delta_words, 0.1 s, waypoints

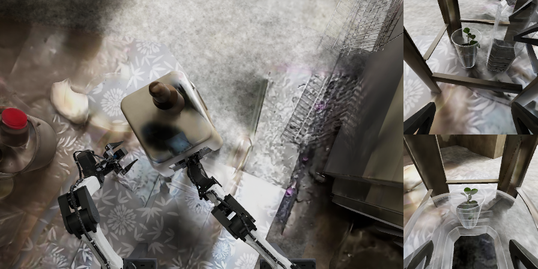R -89 1526 45, -45 36 82, 88 2 48, 93. L -319 1510 12, 68 50 53, 61 1 -79, 93. Camera 1220, -1 100 6, 100 1 0

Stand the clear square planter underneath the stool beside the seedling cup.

R right 8 down 24 near 11 tipnear 4 tipright 4 open 1 L right 0 tipaway 0 open 1
